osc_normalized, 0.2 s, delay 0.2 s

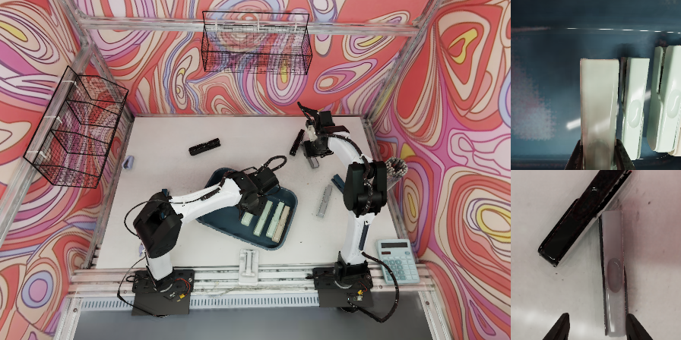R 481 -243 75, 35 8 -93, 21 -98 0, 44. L 230 5 93, 20 -11 -97, -41 -91 2, 25. Camera -156 26 980, 52 -3 -85, -2 -100 3

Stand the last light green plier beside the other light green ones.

[0.032, -0.019, -0.016, 0.003, 0.004, 0.010, 0.08, 0.000, 0.000, 0.000, -0.002, -0.007, 0.001, 0.82]
